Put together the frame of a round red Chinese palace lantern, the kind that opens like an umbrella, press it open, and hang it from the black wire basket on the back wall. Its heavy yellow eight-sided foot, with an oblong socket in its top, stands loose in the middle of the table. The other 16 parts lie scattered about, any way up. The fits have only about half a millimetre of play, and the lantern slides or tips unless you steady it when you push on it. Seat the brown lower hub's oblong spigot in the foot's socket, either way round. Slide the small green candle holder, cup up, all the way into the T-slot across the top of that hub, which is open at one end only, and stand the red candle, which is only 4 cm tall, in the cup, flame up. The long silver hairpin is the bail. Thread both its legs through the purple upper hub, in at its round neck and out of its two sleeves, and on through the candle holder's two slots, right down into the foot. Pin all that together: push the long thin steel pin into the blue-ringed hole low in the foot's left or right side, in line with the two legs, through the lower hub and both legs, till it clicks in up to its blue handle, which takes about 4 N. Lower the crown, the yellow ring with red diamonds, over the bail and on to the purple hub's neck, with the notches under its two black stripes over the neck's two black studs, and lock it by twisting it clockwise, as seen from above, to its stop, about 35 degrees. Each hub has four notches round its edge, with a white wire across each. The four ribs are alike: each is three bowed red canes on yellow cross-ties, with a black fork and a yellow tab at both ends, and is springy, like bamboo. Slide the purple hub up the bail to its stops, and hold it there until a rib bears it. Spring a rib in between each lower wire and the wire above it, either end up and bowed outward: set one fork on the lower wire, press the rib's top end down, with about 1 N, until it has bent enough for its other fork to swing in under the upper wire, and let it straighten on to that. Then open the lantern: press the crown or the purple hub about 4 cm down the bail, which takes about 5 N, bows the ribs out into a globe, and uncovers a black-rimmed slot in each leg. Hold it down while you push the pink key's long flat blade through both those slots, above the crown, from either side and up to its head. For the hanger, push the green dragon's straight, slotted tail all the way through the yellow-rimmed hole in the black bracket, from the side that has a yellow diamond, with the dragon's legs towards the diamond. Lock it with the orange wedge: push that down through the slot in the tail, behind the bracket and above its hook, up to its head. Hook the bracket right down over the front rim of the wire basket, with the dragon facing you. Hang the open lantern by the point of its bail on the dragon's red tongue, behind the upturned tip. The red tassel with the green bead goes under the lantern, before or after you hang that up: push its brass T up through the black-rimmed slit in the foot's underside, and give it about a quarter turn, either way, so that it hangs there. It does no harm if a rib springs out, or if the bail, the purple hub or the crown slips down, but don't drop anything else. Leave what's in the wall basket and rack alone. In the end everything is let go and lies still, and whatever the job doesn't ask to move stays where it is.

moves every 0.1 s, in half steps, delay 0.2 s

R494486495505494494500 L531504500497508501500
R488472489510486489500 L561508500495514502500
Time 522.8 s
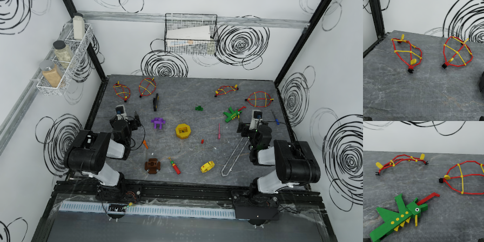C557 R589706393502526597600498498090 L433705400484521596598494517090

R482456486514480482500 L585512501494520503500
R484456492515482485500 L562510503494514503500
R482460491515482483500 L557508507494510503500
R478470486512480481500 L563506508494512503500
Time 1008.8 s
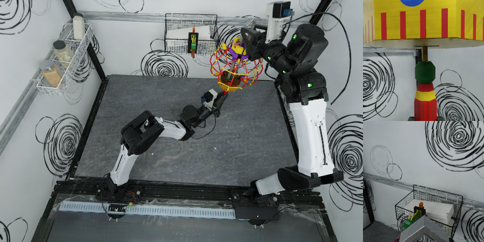C557 R552585395456497590590502544035 L551660395573462557562504422017

R527500500501534498490 L492514507497472501490
R526498502501534498490 L491512509497472501490
R524498501501534498490 L491512509497472501490
R525496499502534496490 L491512509497472501490
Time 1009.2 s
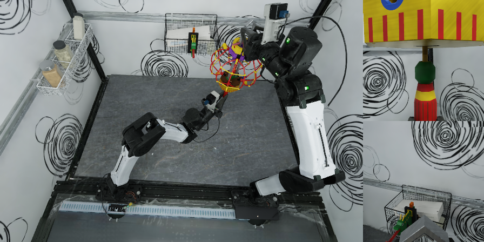C557 R552586395466497594594502534035 L551661395567463565571504429017

R525496499502534496490 L491510509498472499490
R527496500502534496490 L493510510498472499490
R527496500502536496490 L493512510498472499490
R527496500502536496490 L494512511498472499490
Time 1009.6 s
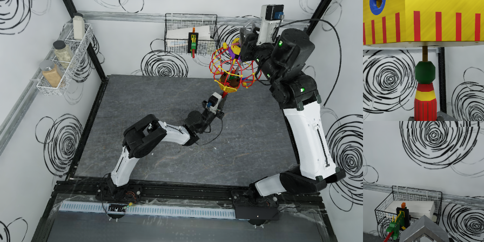C557 R551586394477497597597502523035 L550661395560464572578505438017

R526498502502536496490 L494512511498472499490
R525498504501536498490 L493514510497470496490
R523500507499534497490 L492516512497470496490
R520504508497534496490 L490520511497470496490
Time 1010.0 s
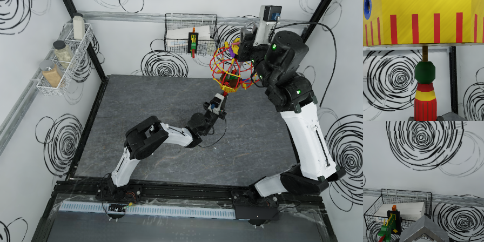C557 R552585392488496599599502512035 L551660394552464578584506446017

R517504511498534495490 L489520512496470498490
R515504510498534495490 L490520511496470498490
R516504508498532495490 L491520509496472498490
R514504507498532495490 L492520507499474497490
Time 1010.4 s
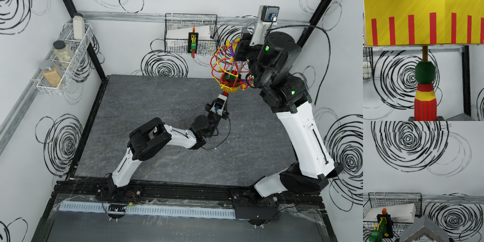C557 R552585392500495600600502500035 L551660394542464583590506457017

R512504506497530494490 L493520505499476497490
R510506507497528494490 L495522504499478497490
R507506508496524495490 L498522504496480498490
R505508507494522495490 L501524503498482499490
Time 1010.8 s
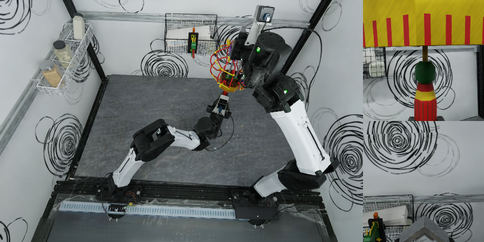C557 R552584392510494599600503491035 L550659395532463587594506467017

R503510508495518493490 L504526502498484499490
R500512509493516492490 L505528503498488499490
R497516510493514492490 L506532501497490501490
R494518512491510491490 L507532504496492500490
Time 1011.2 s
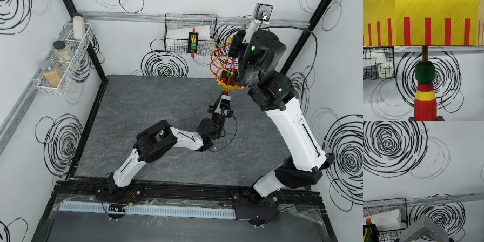C557 R552583392517493598598504483035 L550658394526462589596505474017

R492518512491508491490 L507532504497494501490
R493516510491504491490 L510530503
R493516510491504491490 L508532502
R493518510491502491490 L510532503
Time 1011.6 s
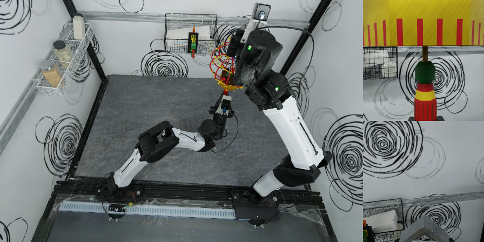C557 R552583392520493598598504480035 L550658394523462590597504477017

R493518510491502491490 L510534503
R492520512491502491490 L510534503
R493518510491502491490 L510532503
R495514504494500495490 L508528502495500504490
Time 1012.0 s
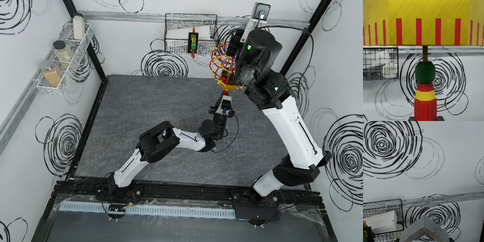C557 R552584393521494598598503479035 L550659394522461589597503477016

R500506500 L505520503495500504490
R503500495 L503512504
R503498495 L502510505
R503496495 L503508504
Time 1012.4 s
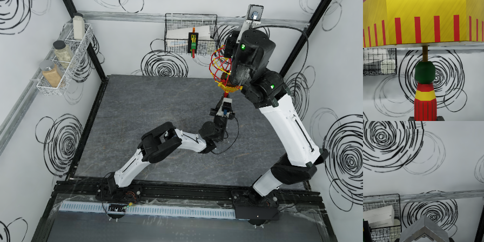C557 R551586394521496598598499478035 L551661394522462590597504477016

R503496495 L504508502
R503496495 L504508502
R503494495 L502506501
R503494495 L502504501
